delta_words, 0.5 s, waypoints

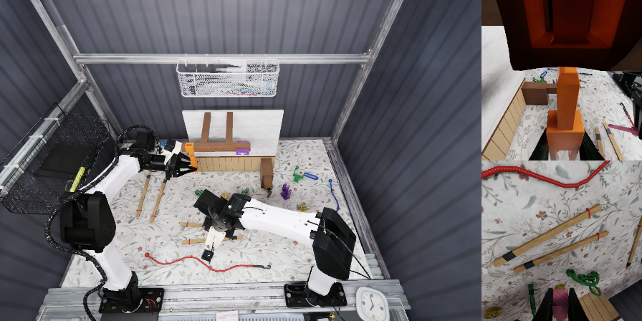R -90 759 322, -30 93 20, -89 -35 27, 13. L -169 630 501, 99 16 2, 2 0 -100, 25. Camera 891, 0 77 64, 100 0 0

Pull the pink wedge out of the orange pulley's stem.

R right 28 down 55 away 16 tipnear 3 cw 3 tipright 19 close 13 L tipaway 0 close 25
